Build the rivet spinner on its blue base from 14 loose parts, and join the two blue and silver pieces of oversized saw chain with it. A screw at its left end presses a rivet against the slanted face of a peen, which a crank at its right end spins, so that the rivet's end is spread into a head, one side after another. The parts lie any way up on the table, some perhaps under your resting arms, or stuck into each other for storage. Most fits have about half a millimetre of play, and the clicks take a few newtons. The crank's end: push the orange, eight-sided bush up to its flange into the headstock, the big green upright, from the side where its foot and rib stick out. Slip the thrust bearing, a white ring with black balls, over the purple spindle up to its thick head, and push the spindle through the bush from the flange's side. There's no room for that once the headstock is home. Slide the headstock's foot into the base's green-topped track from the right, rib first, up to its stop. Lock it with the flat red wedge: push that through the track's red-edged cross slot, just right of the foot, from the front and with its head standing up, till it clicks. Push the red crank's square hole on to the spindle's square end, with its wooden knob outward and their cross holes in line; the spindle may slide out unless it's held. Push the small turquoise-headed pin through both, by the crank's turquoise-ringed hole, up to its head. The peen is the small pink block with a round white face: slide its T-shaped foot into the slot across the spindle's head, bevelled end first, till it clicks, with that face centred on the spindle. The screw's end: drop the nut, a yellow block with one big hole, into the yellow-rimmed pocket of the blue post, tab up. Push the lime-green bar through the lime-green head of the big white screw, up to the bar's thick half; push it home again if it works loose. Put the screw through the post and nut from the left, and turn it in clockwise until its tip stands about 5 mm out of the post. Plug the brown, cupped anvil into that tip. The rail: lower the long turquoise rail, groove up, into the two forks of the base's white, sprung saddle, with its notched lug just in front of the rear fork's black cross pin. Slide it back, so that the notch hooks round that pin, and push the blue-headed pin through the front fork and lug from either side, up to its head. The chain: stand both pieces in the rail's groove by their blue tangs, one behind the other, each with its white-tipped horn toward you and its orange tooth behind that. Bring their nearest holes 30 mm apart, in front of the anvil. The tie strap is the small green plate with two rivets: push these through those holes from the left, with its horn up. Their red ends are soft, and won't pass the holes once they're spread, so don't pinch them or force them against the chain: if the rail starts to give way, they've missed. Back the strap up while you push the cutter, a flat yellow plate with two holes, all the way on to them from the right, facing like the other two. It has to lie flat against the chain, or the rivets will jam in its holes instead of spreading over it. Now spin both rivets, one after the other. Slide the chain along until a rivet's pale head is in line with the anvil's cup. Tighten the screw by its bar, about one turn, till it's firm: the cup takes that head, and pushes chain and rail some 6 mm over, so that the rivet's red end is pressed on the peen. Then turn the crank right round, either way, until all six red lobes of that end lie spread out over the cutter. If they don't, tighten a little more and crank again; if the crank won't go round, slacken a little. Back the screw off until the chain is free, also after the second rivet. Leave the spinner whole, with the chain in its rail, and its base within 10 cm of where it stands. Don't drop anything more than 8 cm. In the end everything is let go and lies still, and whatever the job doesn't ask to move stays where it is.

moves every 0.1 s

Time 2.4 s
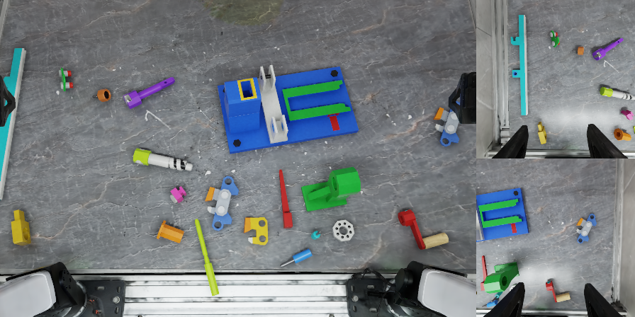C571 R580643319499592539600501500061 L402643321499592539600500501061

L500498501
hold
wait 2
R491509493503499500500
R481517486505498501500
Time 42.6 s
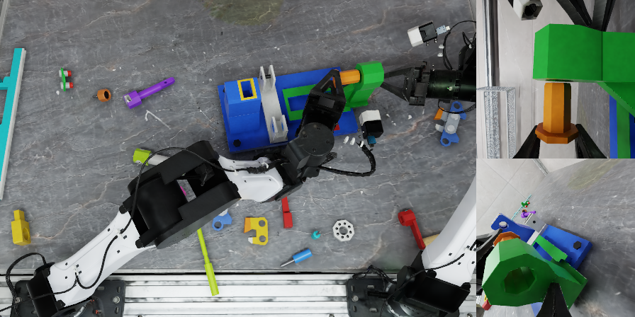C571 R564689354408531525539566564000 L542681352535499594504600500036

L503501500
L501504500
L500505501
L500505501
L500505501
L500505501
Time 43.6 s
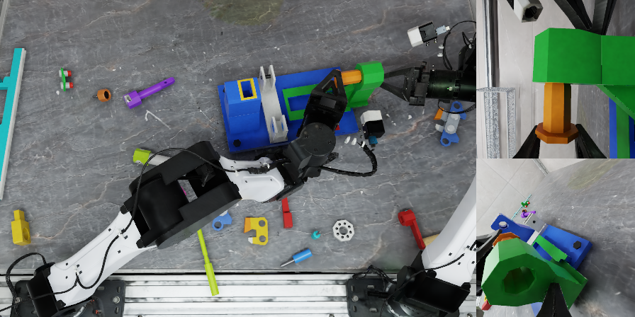C571 R564689354408531525539566564000 L542681352535499594504600500036

hold
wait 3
L502500501
L504500501
L504500501
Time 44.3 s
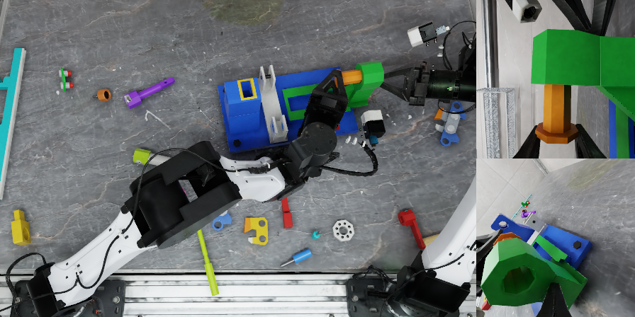C571 R564689354408531525539566564000 L543682352535499594503600500036

L502500501
hold
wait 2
L503500501500500500490
L506500501
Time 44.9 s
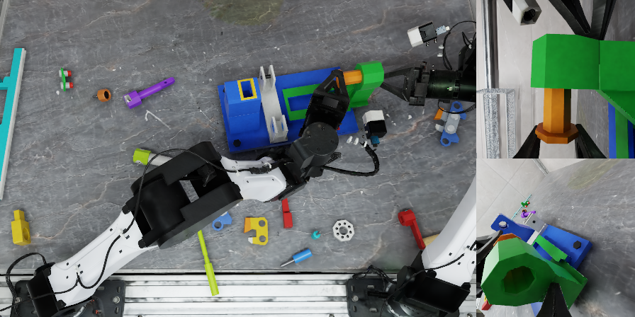C571 R564689354408531525539566564000 L543682353535499594503600500035

L507500502
L507500502
L507500501
L506500501
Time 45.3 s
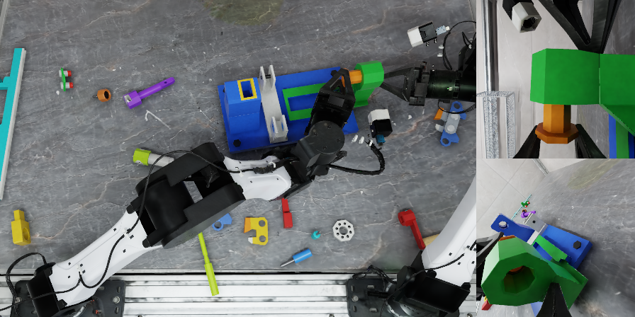C571 R564689354408531525539566564000 L546682353535499594503600500035

L507500501
L507500501
L507500501
L507500501
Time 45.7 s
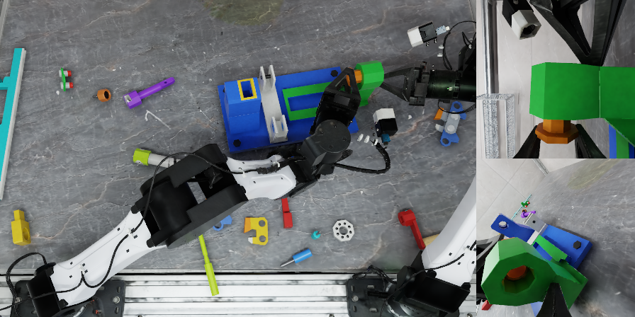C571 R564689354408531525539566564000 L549682354536499593503600500035

L507500501
L506500501
L506500501
L507500501
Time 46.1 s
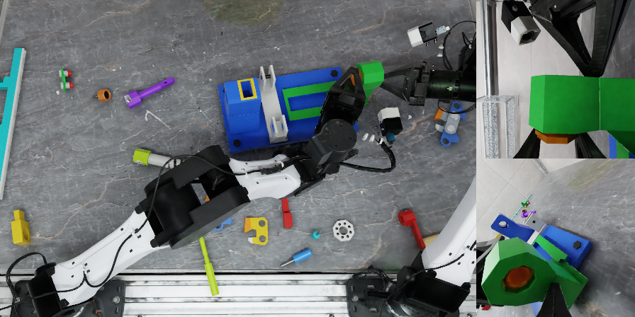C571 R564689354408531525539566564000 L551682354535499594503600500035

L507500501
L505500500
L502500500
L502500500
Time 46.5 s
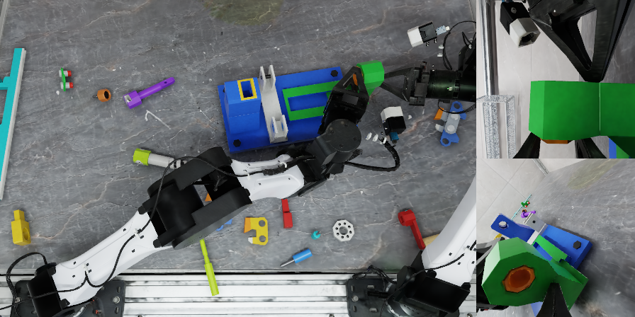C571 R564689354408531525539566564000 L552682354533499594503600500035

L502500500
hold
L502500500
L502500500
L502500500
R507499500 L501500500
R515498501 L499500500500500500490
R521496498 L500500500500500500524
R526493493 L500500499500500500524
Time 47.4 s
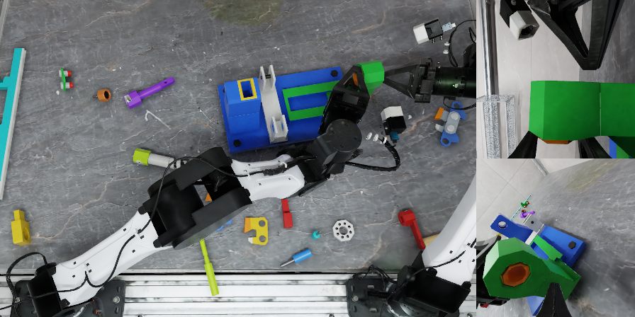C571 R568689356408531525539565565000 L552681354533499594503600500049

R518494490 L500501499500500500516
R508495490
R499498492 L494502486
R496499495 L489502472
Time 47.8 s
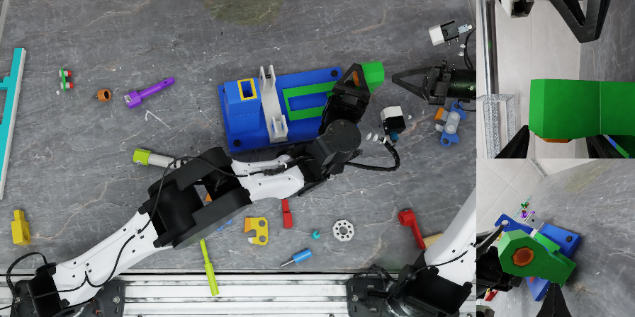C571 R573687354408530526540565564000 L551684353533500595502600499058

R497500497 L489501473
R497500497 L483479475497500497495
R497500498 L475461481494498493495
R498500499 L471451489494497490500
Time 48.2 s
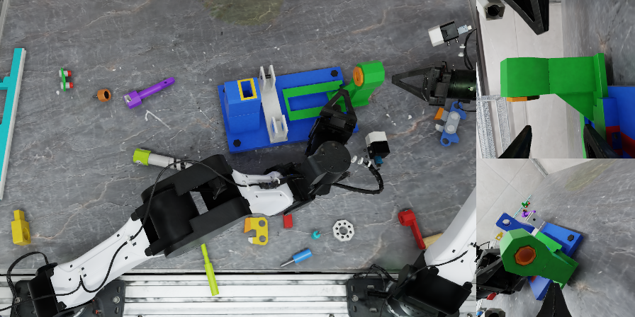C571 R572687353408531525540566564000 L545689345534508594496600493053

R498501499 L469443496492495487500
L464450500490494488500
L457463502486494492500
L453469504484493493500
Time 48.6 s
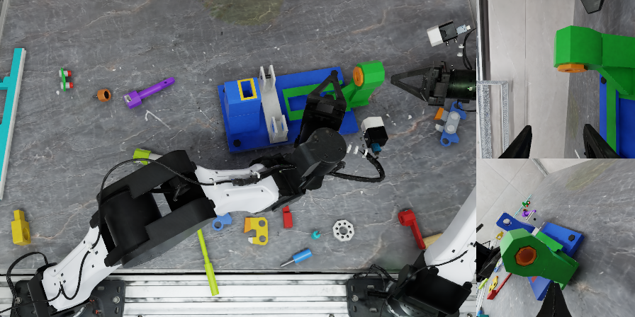C571 R572687353408531525539566564000 L536675344531514594506598483053

L452471504484494493500
L454473502484494493500
L454475499483495494500
L454476498482495494500
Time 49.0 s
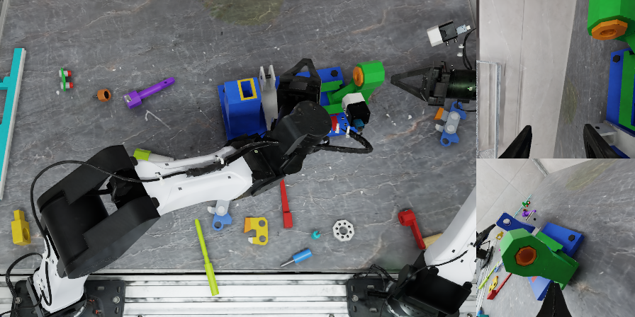C571 R572687353408531525539566564000 L524666347528526592514594469053

L454477497482496495500
L453478497482496495500
L452480496482496496500
L453481495482496496500
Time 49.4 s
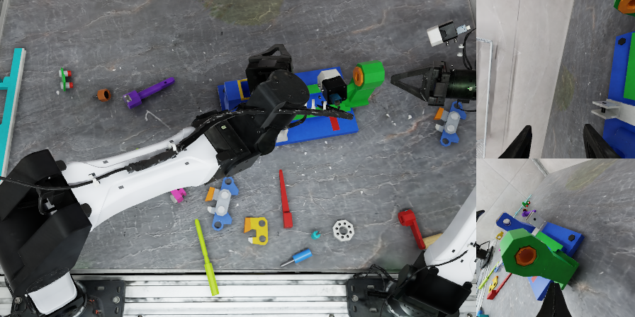C571 R572687353408531525539566564000 L512658348526540588520587455053

L452482494482496496500
L452480494481495494500
L455479494483496494500
L455486494483496493500
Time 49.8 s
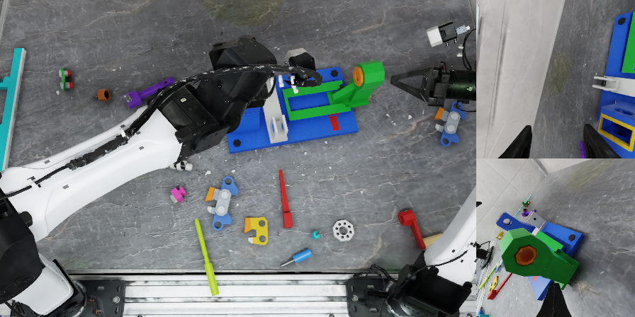C571 R572687353408531525539566564000 L498654349523554581527577442053

L453495492482496493500
L456501492483496494500
L458509492484497494500
L461514491485497494500
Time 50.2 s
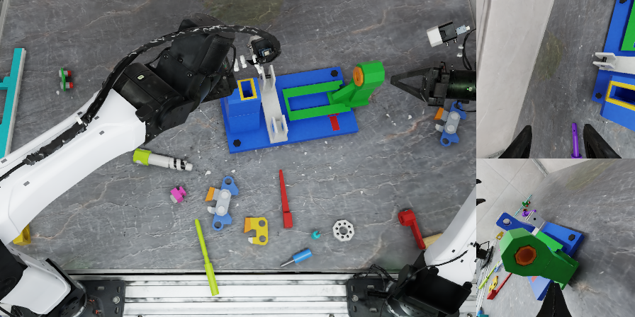C571 R572688353408531525539566564000 L485656351522565573534565432053

L461519490485498494500
L461524489485498495500
L462525489485498494500
L464524489486498494500
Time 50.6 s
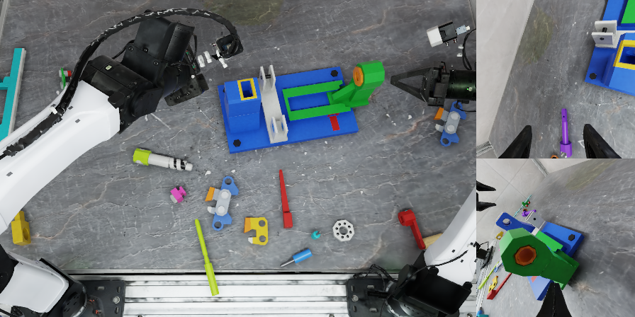C571 R572688353408531525539566564000 L472666351522575562540551424053

L465522490487498494500
L465521490487498494500
L466521490487498494500
L466524490486499494500
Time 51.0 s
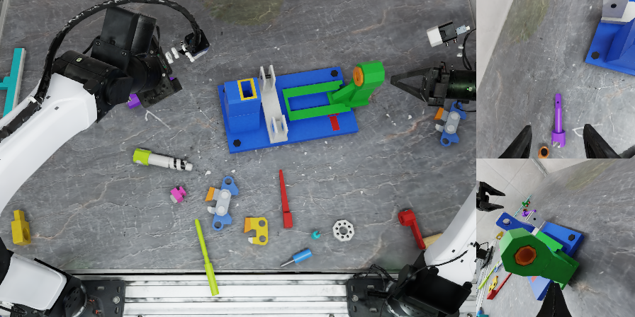C571 R572688353408531525539566564000 L461673352523581553547538421053

L467528489486500495500
L468532489485501495500
L468536488483501496500
L468537487483501496500
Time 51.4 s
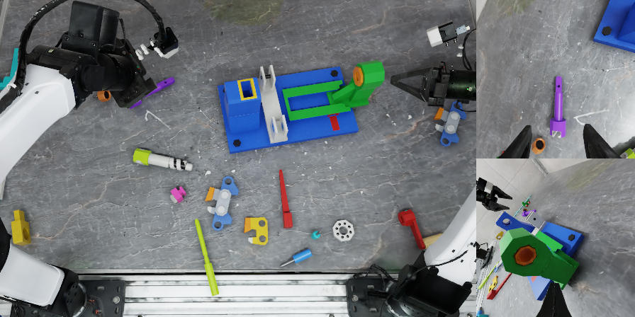C571 R572688353408531525539566564000 L449681353526586543553525419053

L471533486484501496500
L481522487488502496500
L486517488490503496500
L488513489492503497500
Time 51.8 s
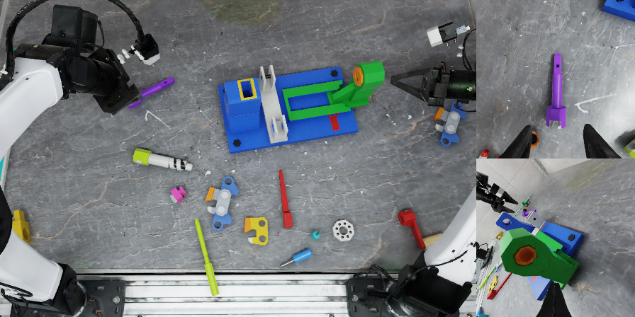C571 R572688353408531525539566564000 L441689351528590533555513418053

L488512492493502497500
L488509493493502497500
L491507493494502498500
L493505493495502498500
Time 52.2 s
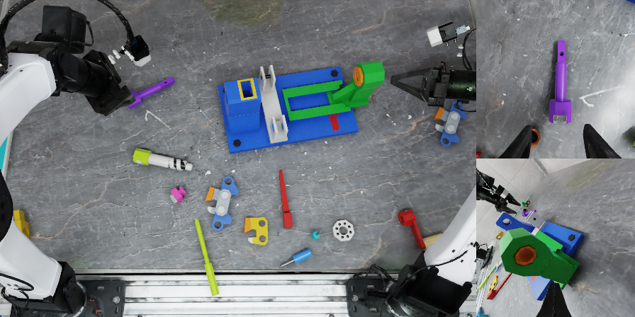C571 R572688353408531525539566564000 L437693352529591528556508417053

L494504492496502498500
L494505492495502498500
L493505492495502498500
L494505492495502498500
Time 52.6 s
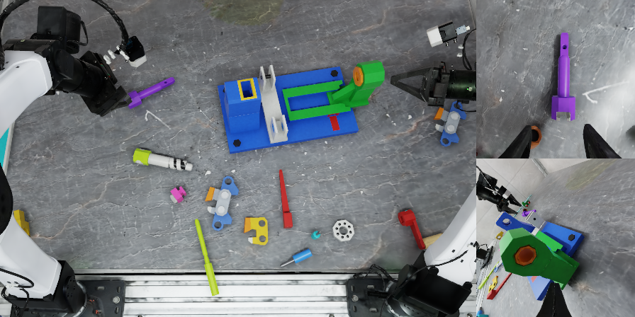C571 R572688353408531525539566564000 L435694352530592526556505418053

L496503492496502499500
L499500492497502499500
L501499492498502499500
L501499492
L501499492
L501499492
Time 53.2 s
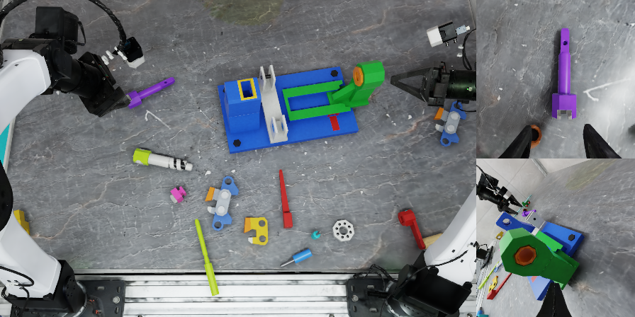C571 R572688353408531525539566564000 L434695351531592524556503417053

L500499492
L500499494
L500498495
L500498497
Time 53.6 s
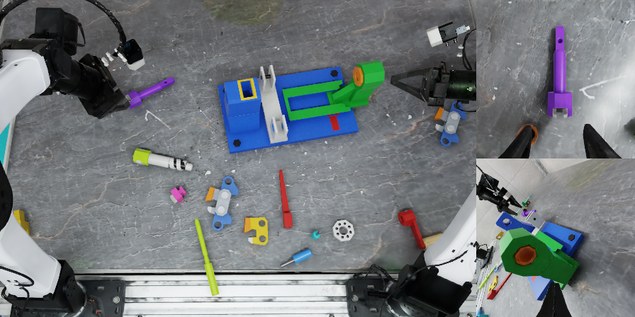C571 R572688353408531525539566564000 L434695350532592522555502416053

L500498498
L499498498
L499498499
L500497500
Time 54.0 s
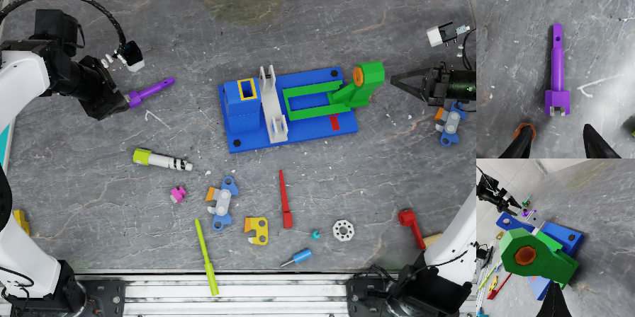C571 R572688353408531525539566564000 L434695349532592522555501416053

L500498501
hold
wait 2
L504507503
L508512504
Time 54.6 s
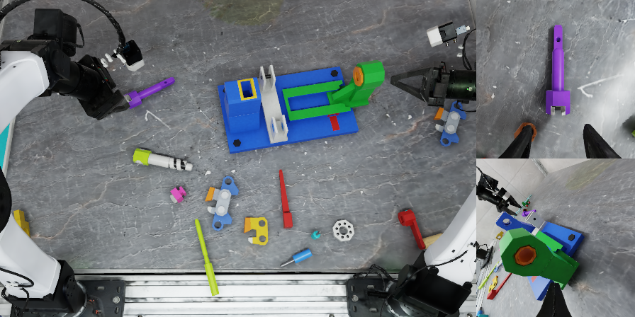C571 R572688353408531525539566564000 L434695350532592523555502416053

L510516505
L509517505
L508519505
L507521504
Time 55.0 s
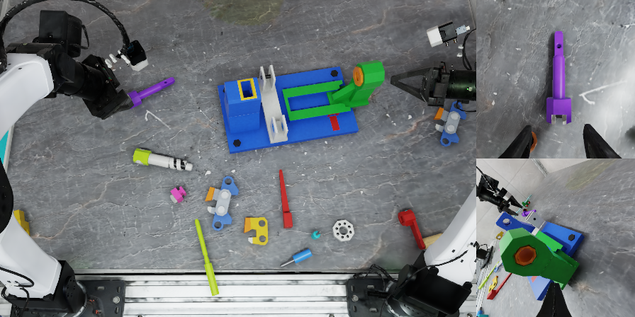C571 R572688353408531525539566564000 L436696351532591525555504416053

L506523503
L506522503
L505521503
L505520503
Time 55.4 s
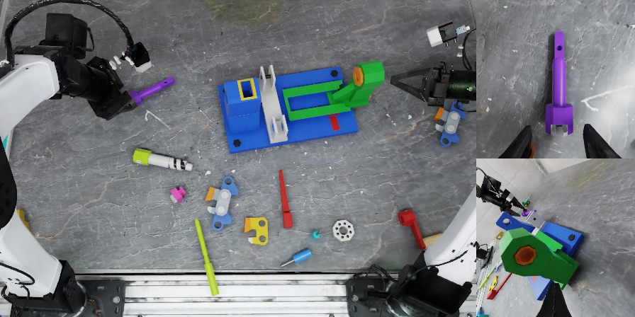C571 R572688353408531525539566564000 L437699352532591525555503416053

L504520502
L504518501498500501484
L503516500498500501484
L502514500498500501492
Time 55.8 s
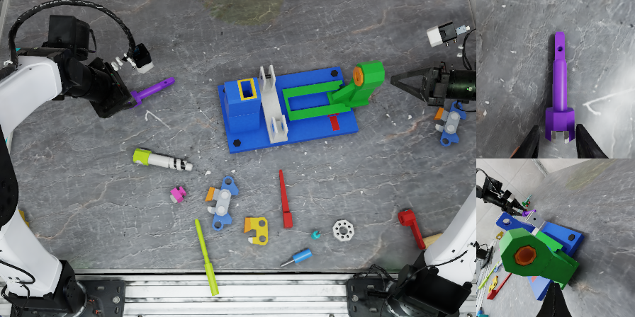C571 R572688353408531525539566564000 L437700352533591525555504416038

L502514500497500501500
L502513500497500501500
L502513499497500501500
L502511500498500501490
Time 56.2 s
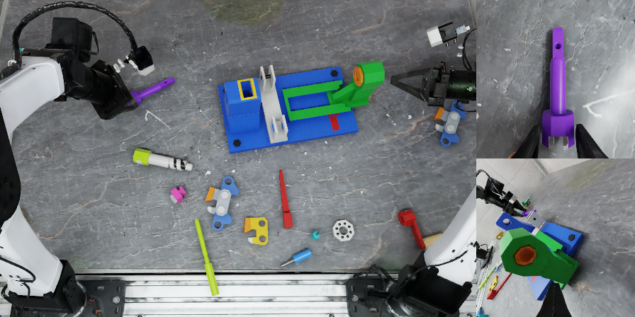C571 R572688353408531525539566564000 L438703352533592523554502416036

L501505501499499501490
L500502502500499501494
hold
hold
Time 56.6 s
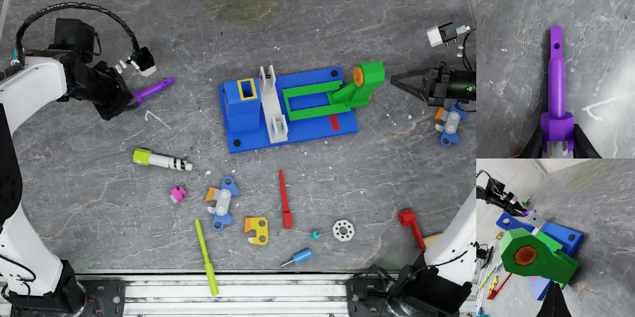C571 R572688353408531525539566564000 L438704352532592523555502416030

hold
L499501501500500501470
L499501501500500501470
L499501501500500501471
